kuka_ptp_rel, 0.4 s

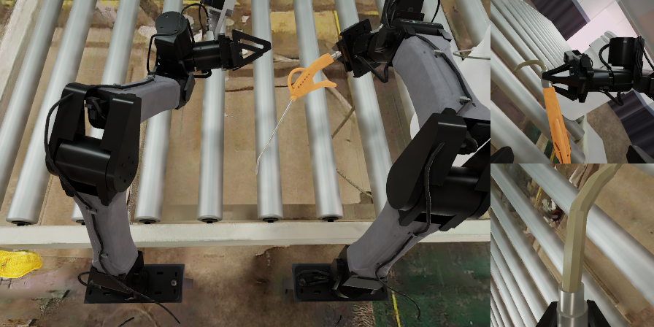R joints -8 108 94 -36 -18 55, 507 -240 175, 63 23 -74, -60 -46 -66, 24. L joints -14 120 77 48 66 -57, 460 -45 228, 16 -99 2, -61 -8 79, 92. Camera -4 2 698, 39 -2 -92, -1 -100 2

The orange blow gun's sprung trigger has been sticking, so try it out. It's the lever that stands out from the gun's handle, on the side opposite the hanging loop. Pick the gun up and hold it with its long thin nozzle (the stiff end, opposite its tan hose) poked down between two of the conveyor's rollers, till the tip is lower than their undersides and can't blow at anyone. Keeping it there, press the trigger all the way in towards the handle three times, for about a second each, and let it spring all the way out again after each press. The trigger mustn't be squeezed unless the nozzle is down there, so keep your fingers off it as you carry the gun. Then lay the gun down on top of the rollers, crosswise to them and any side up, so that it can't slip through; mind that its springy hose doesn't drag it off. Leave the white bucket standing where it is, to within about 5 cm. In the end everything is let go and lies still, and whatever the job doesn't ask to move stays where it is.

R: PTP_REL {A1 3.76, A2 5.09, A3 5.11, A4 -7.54, A5 11.72, A6 12.00}
R: GRIP(0.0)
L: PTP_REL {A1 -0.01, A2 -0.09, A3 0.04, A4 -0.43, A5 -0.16, A6 0.24}
